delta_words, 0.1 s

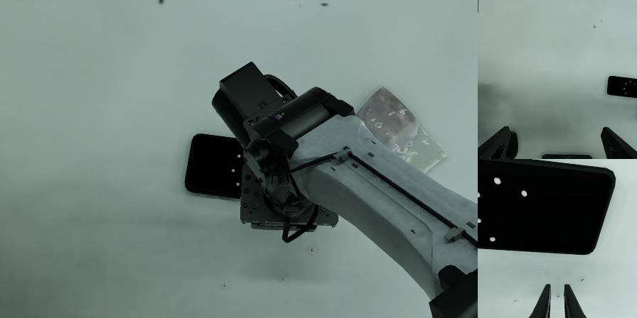R 56 743 188, 2 100 -3, 100 -2 -5, 15. L -274 482 233, 2 89 45, 100 0 -3, 95. Camera 790, 0 94 33, 100 0 0

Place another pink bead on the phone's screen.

R right 34 down 7 near 31 tipaway 1 ccw 1 tipleft 1 open 1 L right 0
